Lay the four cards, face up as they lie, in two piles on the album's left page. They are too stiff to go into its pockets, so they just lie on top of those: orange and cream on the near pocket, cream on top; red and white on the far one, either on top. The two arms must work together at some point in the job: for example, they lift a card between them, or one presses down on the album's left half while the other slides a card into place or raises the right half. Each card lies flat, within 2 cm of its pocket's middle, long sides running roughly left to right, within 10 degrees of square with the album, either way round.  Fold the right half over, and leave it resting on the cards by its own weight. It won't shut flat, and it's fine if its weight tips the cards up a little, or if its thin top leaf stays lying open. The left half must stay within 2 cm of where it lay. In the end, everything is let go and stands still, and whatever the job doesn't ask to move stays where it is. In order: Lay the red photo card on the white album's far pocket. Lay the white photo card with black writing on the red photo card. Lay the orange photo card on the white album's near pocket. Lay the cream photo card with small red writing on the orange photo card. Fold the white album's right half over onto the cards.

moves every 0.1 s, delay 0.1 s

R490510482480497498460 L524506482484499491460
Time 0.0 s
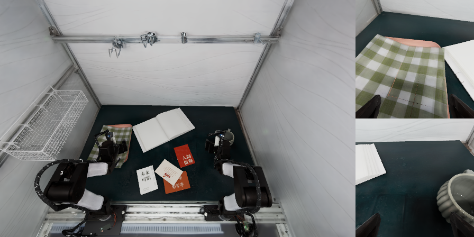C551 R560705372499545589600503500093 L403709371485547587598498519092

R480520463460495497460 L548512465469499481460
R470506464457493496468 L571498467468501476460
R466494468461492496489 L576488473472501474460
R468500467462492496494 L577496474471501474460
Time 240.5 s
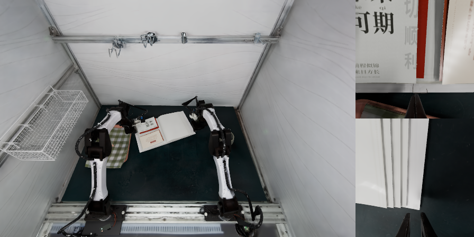C551 R533719398480598504590517541015 L429714389527596507538496408000

L508471457509497501500
L506491452506497502500
L503504449503497503500
L496503470503496503500
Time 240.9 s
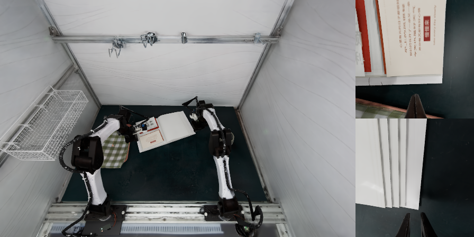C551 R534719398480598504590517541015 L436712368530595505535494406000

L490496493504495503500
L486488513507494503500
L483488513506494504500
L482488510505495505500
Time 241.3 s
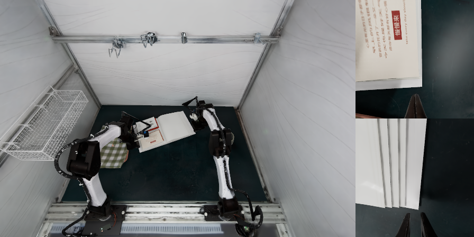C551 R534719398480598504590517541015 L438714364531595505534494406000

L482489508504495505500
L483489507504495505500
L486491506503496504500
L492495504502498503500
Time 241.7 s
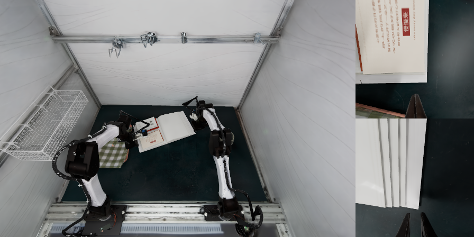C551 R534719398480598504590517541015 L435712365529595510538498407000

L496498502
hold
hold
hold
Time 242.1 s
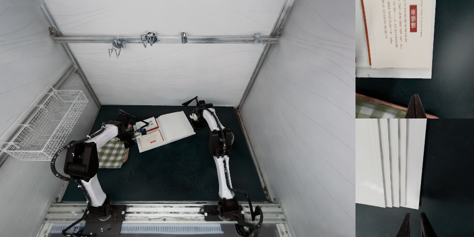C551 R534719398480598504590517541015 L434711366527596511538500408000

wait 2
R500503501498499500500 L501513499500501500540
R500505501496498501500 L501524499500501500540
R500506502497498501500 L501525497499501500530
R500520498493498500500 L502531497498501500506
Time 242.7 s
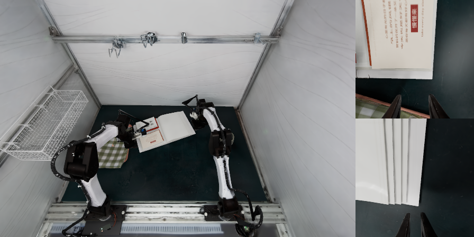C551 R534714401479598508590516542015 L434713366527596512538500408041

R500532493490499499500 L504532500
R500532494490499499500 L504531499
R500530492491499499500 L507530499
R500525492492499499500 L508526499
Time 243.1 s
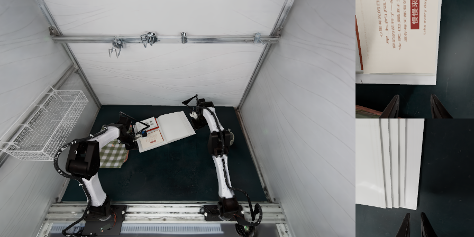C551 R534718400480598503590517541015 L434718367527596512538501408043

R500523492493499499500 L508523499
R499524495494499499500 L508524497
R499526497495499500500 L507524496
R498526498495499500500 L506524495
